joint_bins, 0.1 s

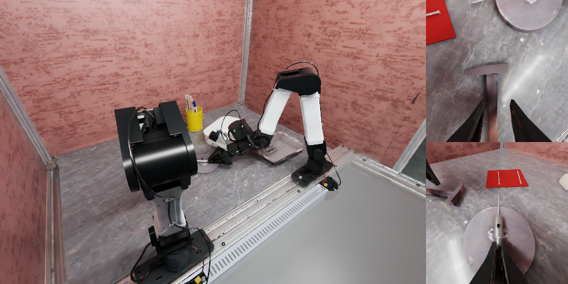R joints 42 110 32 46 -11 -5, 291 1 23, 49 70 -53, 82 -58 -1, 11. L joints -10 74 34 -33 15 35, 227 214 43, 21 -30 -93, -75 -66 4, 43. Camera -270 375 561, 69 -47 -55, -57 -82 0

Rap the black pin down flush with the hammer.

128 128 128 128 128 128 0 128 128 129 127 128 128 119
